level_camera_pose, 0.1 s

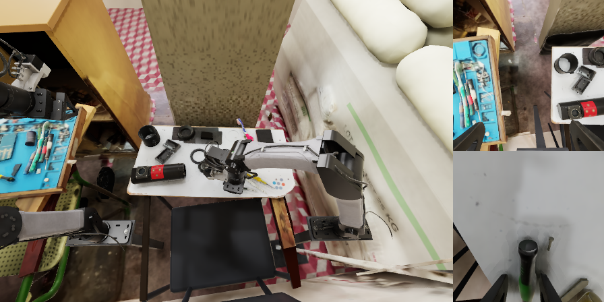R 43 713 248, 0 100 0, 25 0 97, 34. L -459 414 353, -1 88 47, 100 2 -1, 92. Camera 727, 2 87 49, 100 -2 0
R511678312500600500525500597034 L385603338499588547600502499092

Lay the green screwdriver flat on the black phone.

R511678312500600500525500597033
